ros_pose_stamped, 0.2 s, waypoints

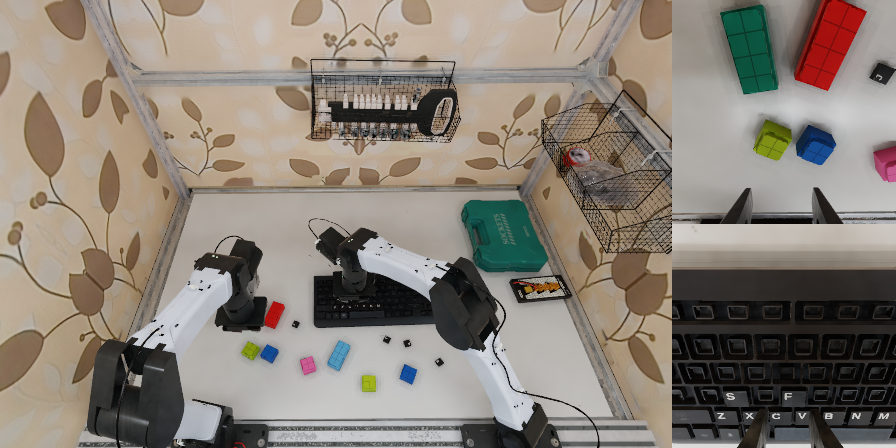R 326 18 38, 4 1 -100, 3 -100 -1, 26. L 218 262 103, -2 0 -100, 0 -100 0, 36. Camera -123 52 905, 63 1 -78, 0 -100 -1
right_pose: {position: {x: 0.3261, y: 0.0184, z: 0.0382}, orientation: {x: -1.000, y: -0.014, z: -0.023, w: 0.003}}
right_gripper: {position: 0.0258}
left_pose: {position: {x: 0.2181, y: 0.2616, z: 0.1032}, orientation: {x: 1.000, y: -0.001, z: -0.009, w: 0.000}}
left_gripper: {position: 0.0361}

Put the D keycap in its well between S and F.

right_pose: {position: {x: 0.3261, y: 0.0184, z: 0.0422}, orientation: {x: -1.000, y: -0.010, z: -0.028, w: 0.000}}
left_pose: {position: {x: 0.2183, y: 0.2614, z: 0.1038}, orientation: {x: 1.000, y: -0.001, z: -0.008, w: -0.002}}
left_gripper: {position: 0.0357}
